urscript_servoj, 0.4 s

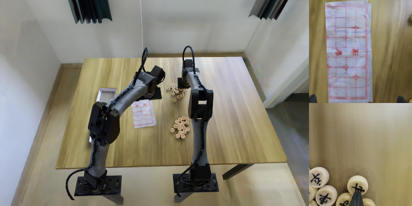R joints -1 148 128 -48 1 0, 587 -243 23, 38 -2 -92, -2 -100 2, 0. L joints -35 119 109 -63 -15 -39, 410 -6 156, 39 4 -92, 10 -99 0, 92. Camera -157 -13 932, 56 -3 -83, -3 -100 2
servoj([-0.0142, 2.5766, 2.2353, -0.8316, 0.0185, -0.0041]) # right
rq_move(255) # right
servoj([-0.6149, 2.0807, 1.9105, -1.0996, -0.2635, -0.6763]) # left
rq_move(3) # left

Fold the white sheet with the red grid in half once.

servoj([0.0012, 2.5469, 2.1888, -0.8752, 0.0025, 0.0067]) # right
rq_move(0) # left
